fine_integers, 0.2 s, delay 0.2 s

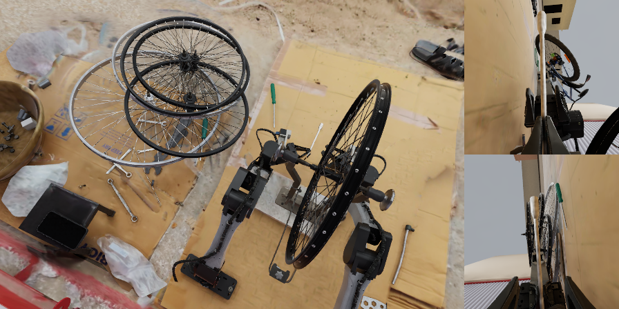R 621 17 97, 46 89 -3, -7 0 -100, 47. L 581 83 101, 66 -75 -5, 0 -7 100, 6. Camera 52 143 1040, 36 19 -91, 47 -88 0
62131,1663,9739,-15579,4247,-3225,4705,58100,8334,10109,15603,5507,5966,584

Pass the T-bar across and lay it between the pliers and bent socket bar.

63130,3169,9883,-15408,4076,-3666,4784,58362,7514,9369,15112,5872,5529,0
